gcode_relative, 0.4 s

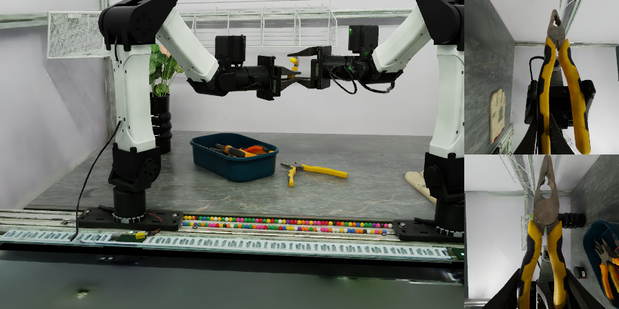R 382 -15 265, 42 91 -3, -1 -2 -100, 52. L 341 -19 247, 52 -85 -2, 3 -1 100, 12. Camera -854 29 394, 96 8 -28, 9 -100 0

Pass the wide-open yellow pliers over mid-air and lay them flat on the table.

T1 G91 G1 X0.3 Y0.0 Z-1.0 A-0.1 B0.4 C-0.3 S11.6
T2 G91 G1 X1.9 Y2.0 Z1.1 A-0.2 B-0.5 C0.0 S30.2
